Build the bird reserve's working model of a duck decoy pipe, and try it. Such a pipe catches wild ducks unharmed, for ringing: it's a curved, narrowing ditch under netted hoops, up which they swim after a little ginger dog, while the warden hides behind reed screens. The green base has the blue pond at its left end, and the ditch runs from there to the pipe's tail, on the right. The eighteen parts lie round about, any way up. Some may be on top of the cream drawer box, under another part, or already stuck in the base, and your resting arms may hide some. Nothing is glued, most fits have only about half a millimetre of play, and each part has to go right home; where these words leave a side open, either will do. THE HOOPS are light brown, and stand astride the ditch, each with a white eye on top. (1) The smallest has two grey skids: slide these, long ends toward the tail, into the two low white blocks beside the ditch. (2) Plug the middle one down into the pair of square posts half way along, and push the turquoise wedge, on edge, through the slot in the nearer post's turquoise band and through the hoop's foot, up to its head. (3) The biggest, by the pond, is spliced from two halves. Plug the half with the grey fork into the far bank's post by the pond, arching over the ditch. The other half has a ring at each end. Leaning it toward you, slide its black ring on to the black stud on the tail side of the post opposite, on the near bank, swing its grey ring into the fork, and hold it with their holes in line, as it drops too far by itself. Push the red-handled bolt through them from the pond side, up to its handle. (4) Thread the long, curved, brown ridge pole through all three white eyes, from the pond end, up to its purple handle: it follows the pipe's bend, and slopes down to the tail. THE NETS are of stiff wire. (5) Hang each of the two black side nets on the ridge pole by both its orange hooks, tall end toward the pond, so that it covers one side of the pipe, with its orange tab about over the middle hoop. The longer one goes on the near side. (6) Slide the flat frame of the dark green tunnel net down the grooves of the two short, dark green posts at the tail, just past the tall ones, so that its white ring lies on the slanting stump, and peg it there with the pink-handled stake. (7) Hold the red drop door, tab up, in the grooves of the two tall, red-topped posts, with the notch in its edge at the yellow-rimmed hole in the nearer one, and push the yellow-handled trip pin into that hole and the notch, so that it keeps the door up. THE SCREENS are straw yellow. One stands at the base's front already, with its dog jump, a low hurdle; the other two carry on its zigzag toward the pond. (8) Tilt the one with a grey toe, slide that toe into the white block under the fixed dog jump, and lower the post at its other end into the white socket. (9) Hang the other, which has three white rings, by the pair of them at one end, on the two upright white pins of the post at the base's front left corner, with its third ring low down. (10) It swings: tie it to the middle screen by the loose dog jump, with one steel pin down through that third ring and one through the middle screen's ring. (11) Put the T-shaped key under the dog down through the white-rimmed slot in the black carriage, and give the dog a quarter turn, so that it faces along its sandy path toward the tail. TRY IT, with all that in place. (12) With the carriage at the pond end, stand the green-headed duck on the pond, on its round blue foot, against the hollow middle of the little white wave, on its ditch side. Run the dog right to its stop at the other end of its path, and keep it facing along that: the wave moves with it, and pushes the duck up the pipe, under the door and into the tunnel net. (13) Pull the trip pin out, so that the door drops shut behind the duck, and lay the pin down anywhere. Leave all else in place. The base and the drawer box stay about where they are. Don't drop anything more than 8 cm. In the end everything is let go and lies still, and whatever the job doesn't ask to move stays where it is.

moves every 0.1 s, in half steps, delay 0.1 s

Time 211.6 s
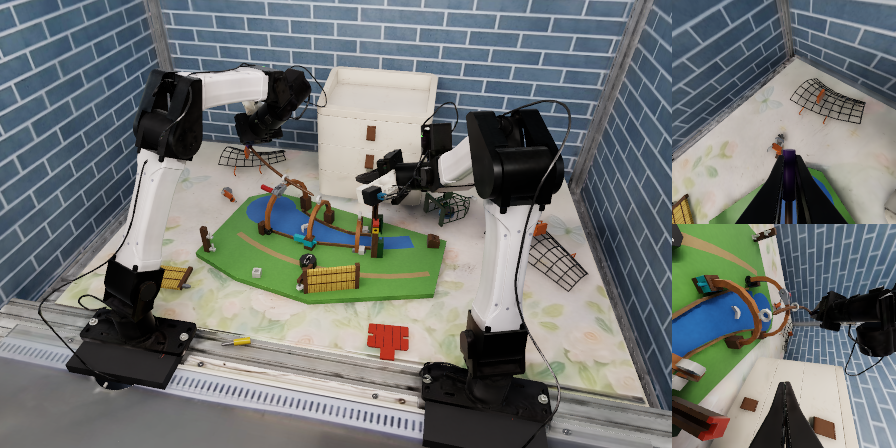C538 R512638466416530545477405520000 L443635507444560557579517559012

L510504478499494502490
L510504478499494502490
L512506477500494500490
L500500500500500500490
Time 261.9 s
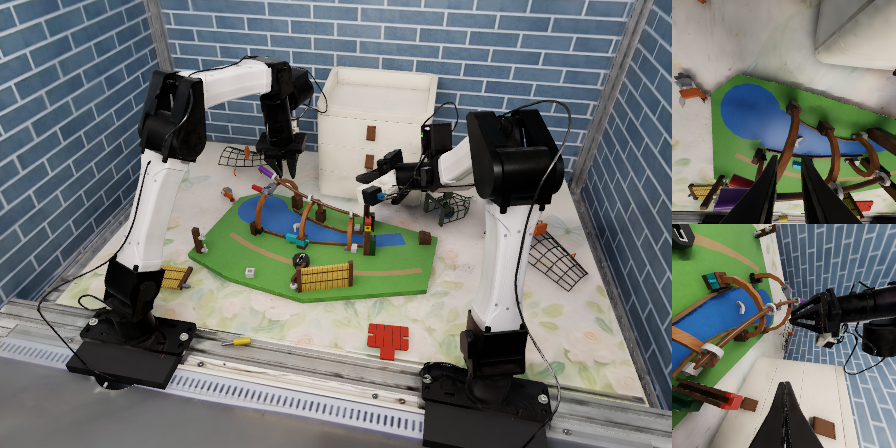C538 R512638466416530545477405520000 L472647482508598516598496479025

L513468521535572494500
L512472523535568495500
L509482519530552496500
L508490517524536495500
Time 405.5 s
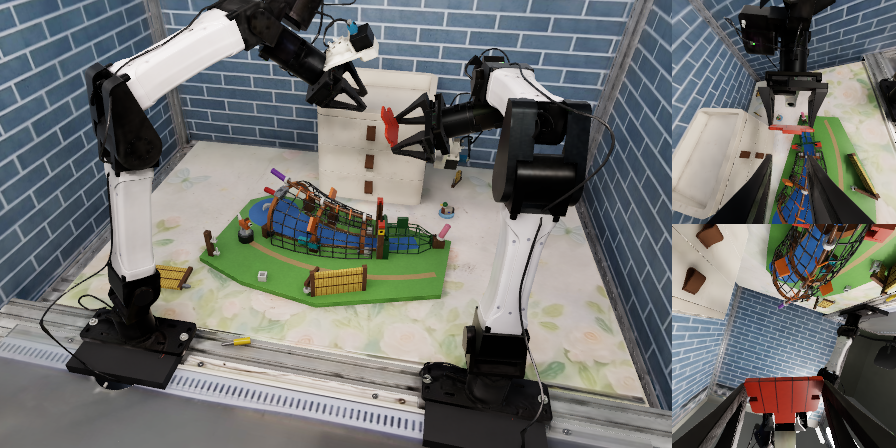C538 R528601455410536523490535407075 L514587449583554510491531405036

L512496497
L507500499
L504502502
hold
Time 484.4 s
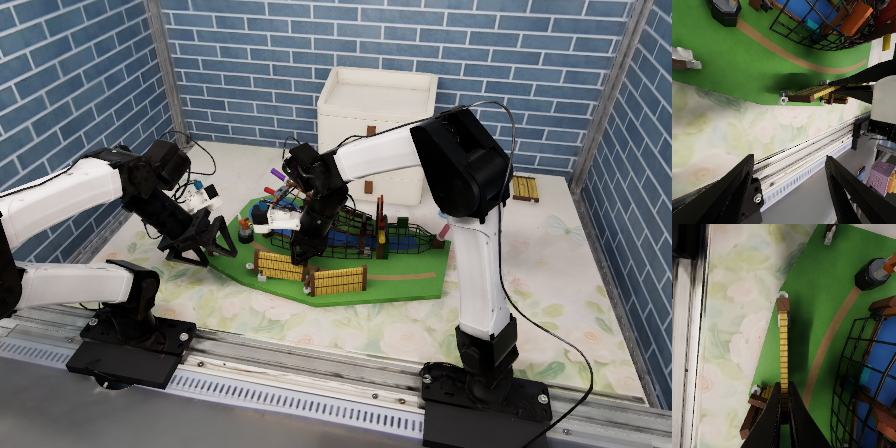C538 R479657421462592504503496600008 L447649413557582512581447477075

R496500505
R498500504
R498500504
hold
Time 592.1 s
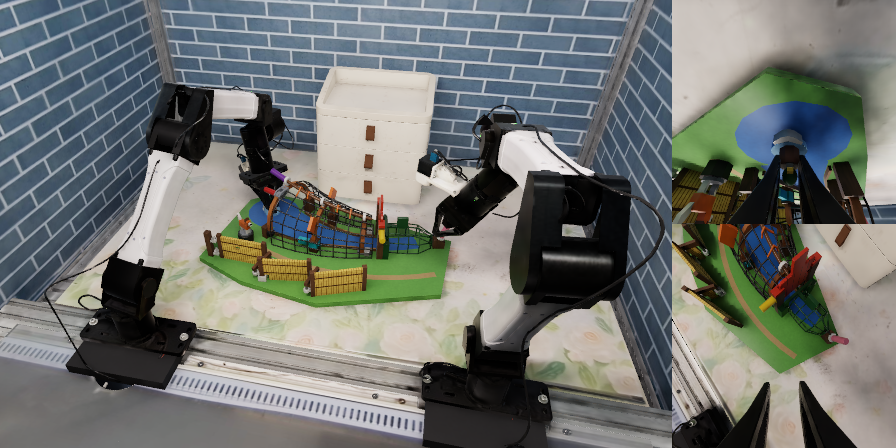C538 R547635419465587534565497576029 L461671484513598484579500562020

R462476562493508497500 L494484498497500501511
R449466583493512495500 L490466493495500502500
R426462596496512494500 L487442499496502500500
R413466600499514493500 L485424504497504501500
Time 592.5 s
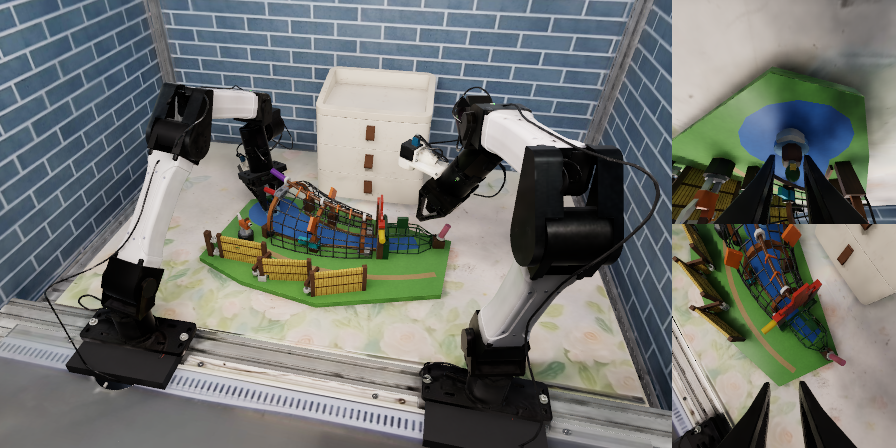C538 R539631429464588531563499578029 L460670484512598483579501562031

R400480594501516494500 L466408518508510497500
R394492589500518496500 L448402525518516495500
R388504578502518496500 L417398521527518494500
R383508574503518497500 L398378519536520492500
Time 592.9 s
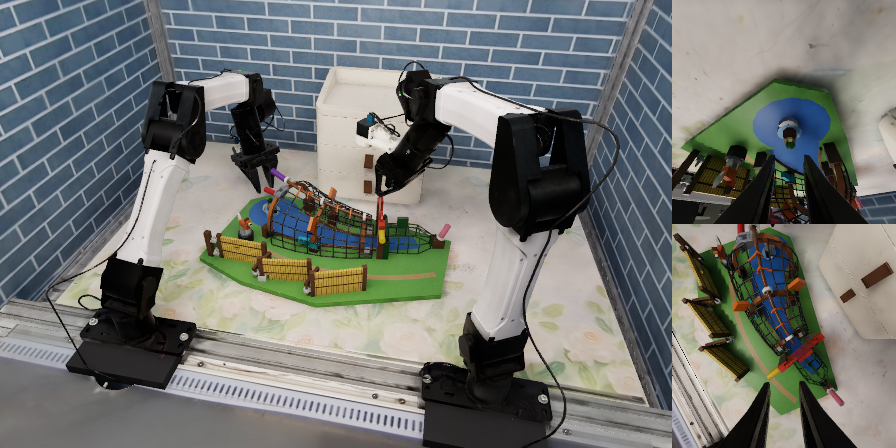C538 R517628443466589529562498579029 L453659489514598487581496558031

R377512562505518498500 L389360511547524492500
R373514556506518501500 L389358504553526494500
R372520545507518503500 L391374494552528501500
R370526538507518503500 L394388489552530505500
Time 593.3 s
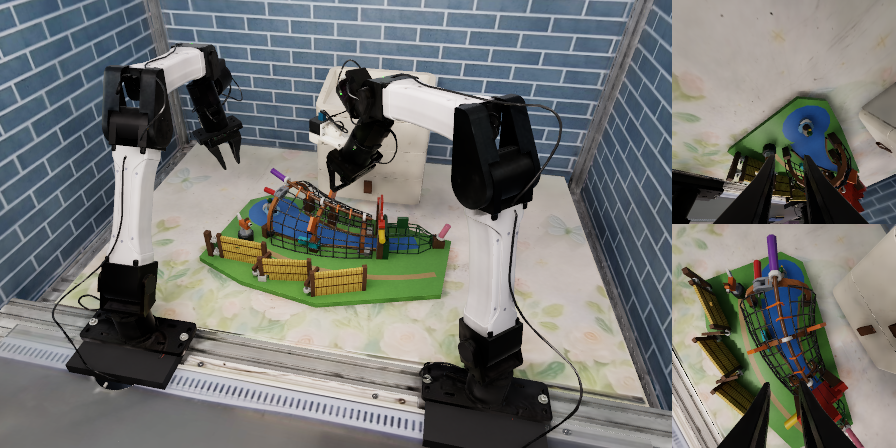C538 R494631449466589529562498579029 L434640490517598507585482550031

R368532528509518504500 L393398480552530512500
R367536521508516506500 L392398473555530515500
R376540514508516506500 L394396463556530522500
R386540512508516506500 L395396457558530527500
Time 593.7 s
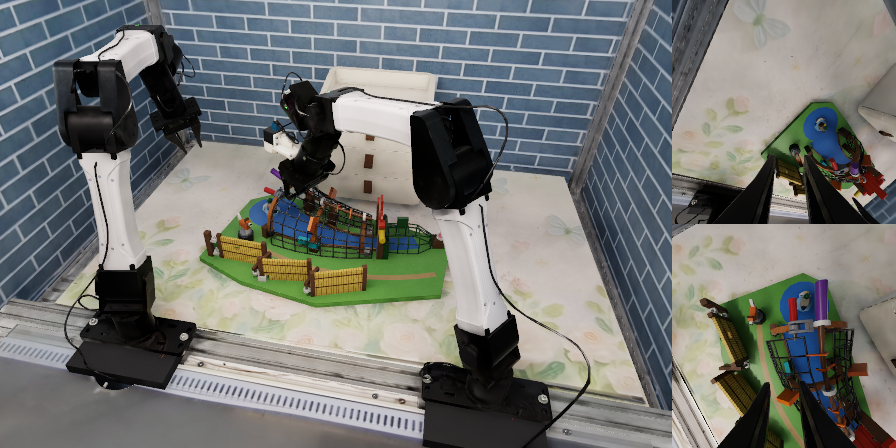C538 R473636449465589530562498578029 L417629485514596523590478539031

R399546513510514507500 L397402447557530535500
R405550513510514507500 L400408439557530540500
R430550520507512505500 L409420432551526544500
R452546525506512502500 L419428430546522544500
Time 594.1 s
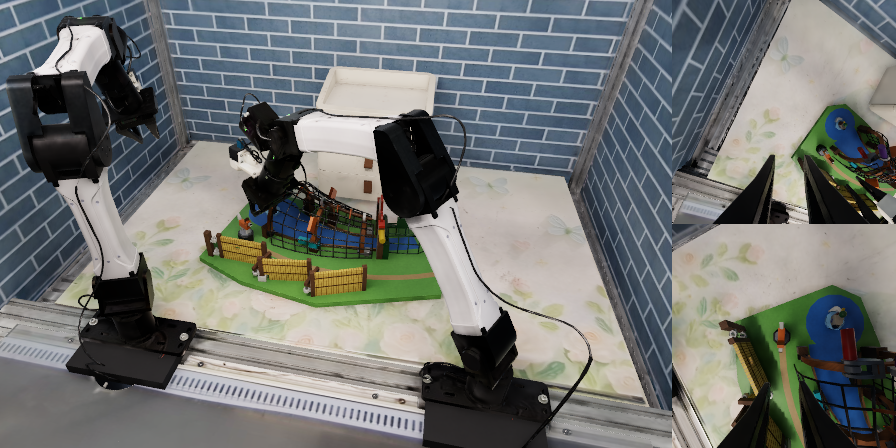C538 R454646446463588530562499579029 L397615471501589546596486524031

R479528528506512502500 L442440447536516537500
R493510527508510501500 L459452463529512530500
R497500527509510504500 L480464491522510520500
R498498525507510503500 L489474504517508512500
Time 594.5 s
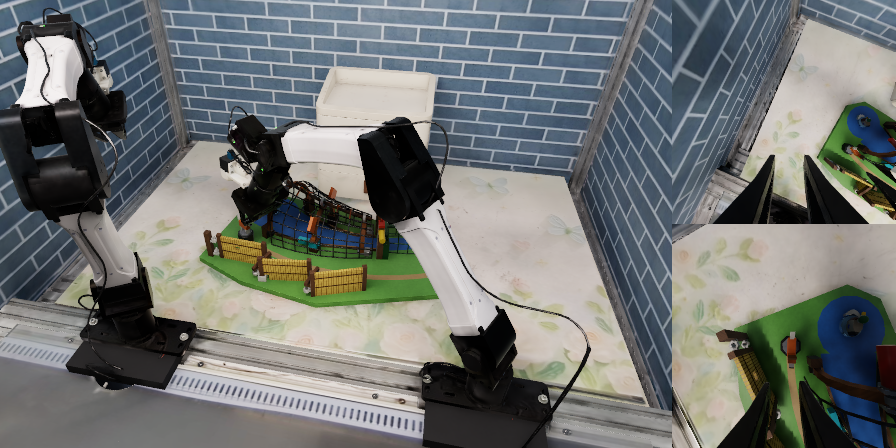C538 R452650446464588530562499578029 L389610461491583555598498519031

R500500524508510501500 L496476514516506509500
R501500522506510501500 L498476514515504506500
R502502520506508501500 L499476513515502505500
R501504513504506500500 L499474513515502505500
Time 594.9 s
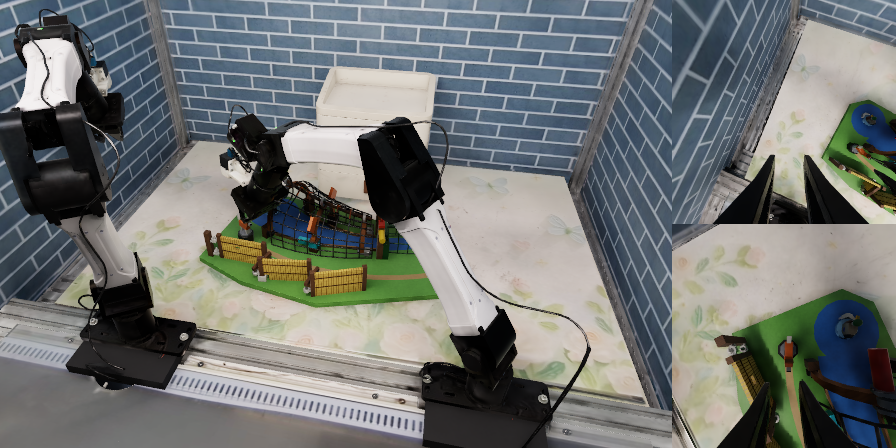C538 R452649448464587533564498576029 L389610461491582556598499517031

R501504507 L500476511514502504500
R501504503 L501482507510502502500
R502504501 L502490505
R501504498 L503496503
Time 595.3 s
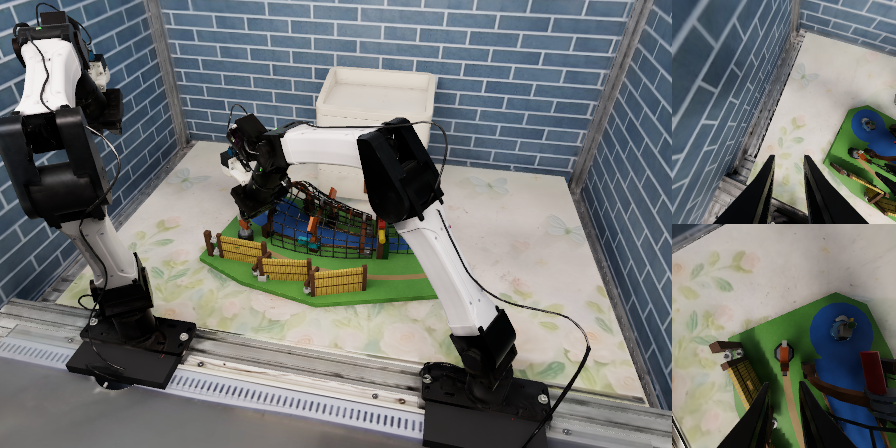C538 R452649449464587535566497575029 L389607462489579560599501517031

hold
hold
hold
hold
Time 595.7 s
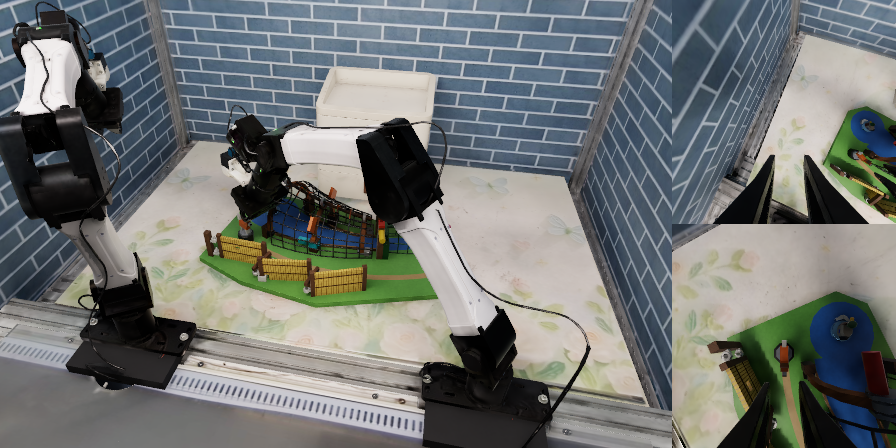C538 R452650449465587535566497575029 L389607463490579561599500517031

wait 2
R496510505
R490520509
R486528512498502499500
R486528512
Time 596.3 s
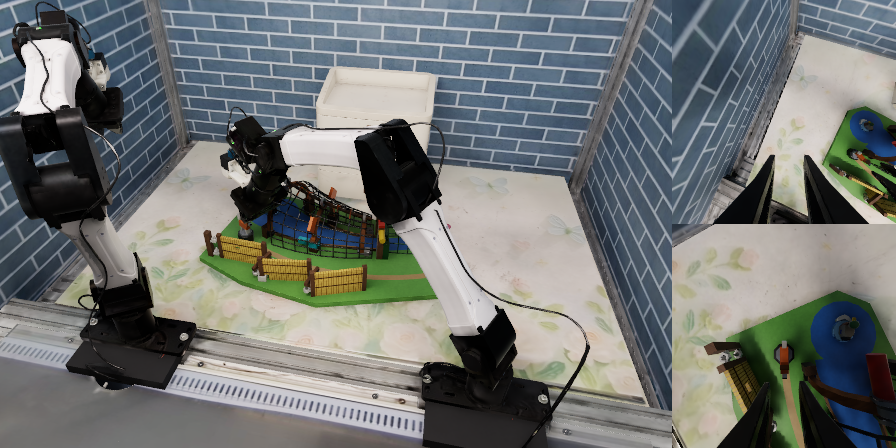C538 R451652450465587534566497575029 L389607463490579561599500516031

R489520510
R492506508
R492500509
R490502513
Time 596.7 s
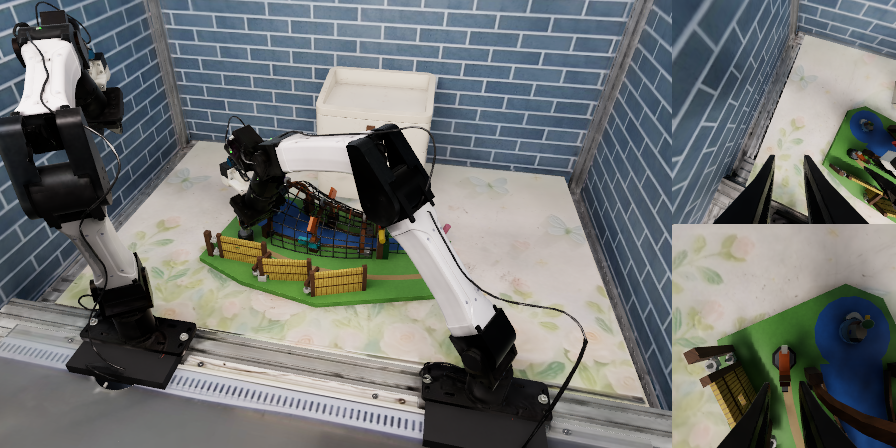C538 R450656450466588534566497575029 L389607463490579561599500516031

R490506513
R490512513500502500500
R494510508
R496502505
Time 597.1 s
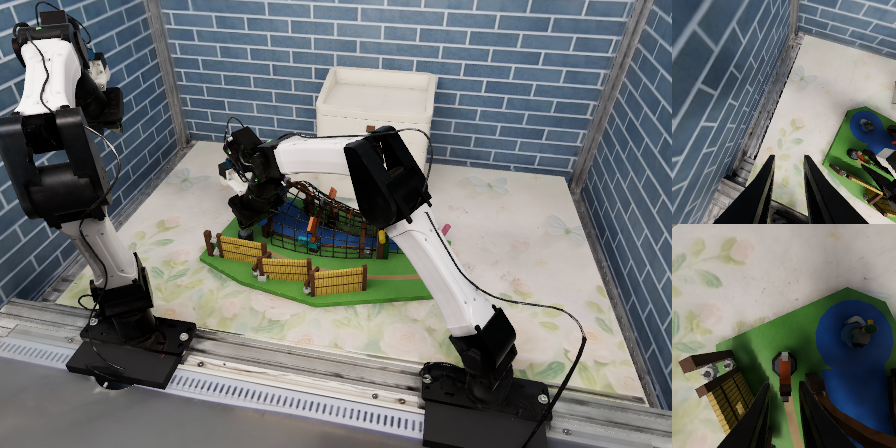C538 R448658452466587534566497575029 L389607463490579561599500516031

R502500501
hold
hold
R502498501500500500471
R502498501500500500471
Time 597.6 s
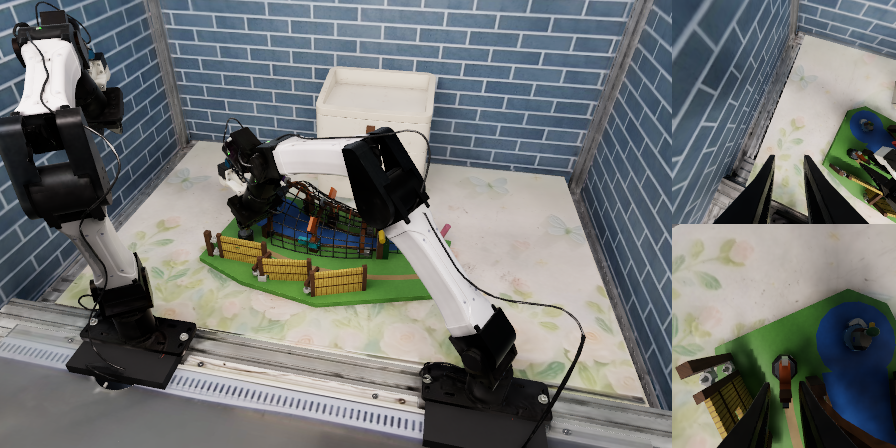C538 R448658452466587534567497575012 L389607463490579561599500516031

R503500499500500500489
R503500499500500500490
R502500501500500500490
R502500501500500500490
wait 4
R506500496500498500490
R510502491501494503490
R513502490501494503490
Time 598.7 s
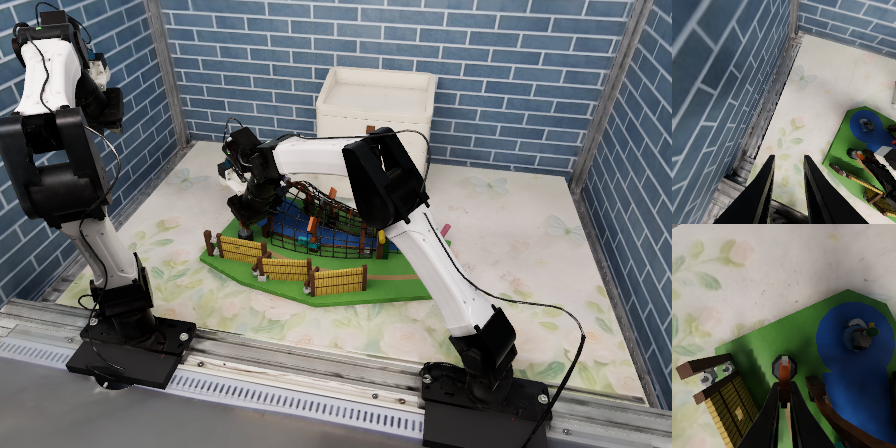C538 R448658452465587534567497575011 L389607462490579561599500516031

R517502486501494503490
R521502483498492499490
R526502481499492497490
R527504479497492497490
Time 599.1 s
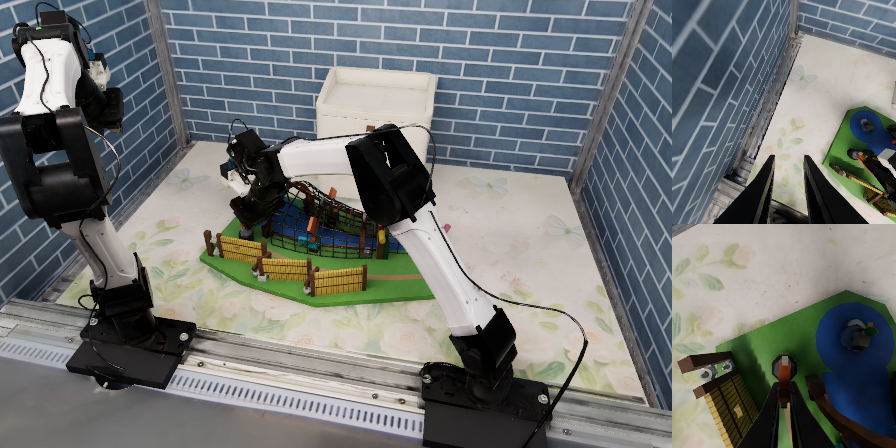C538 R450658451462586536566497575011 L389607462490579561599500516031

R527504479497492497490
R527504479497492497490
R526504481497494497490
R526504481497494497490
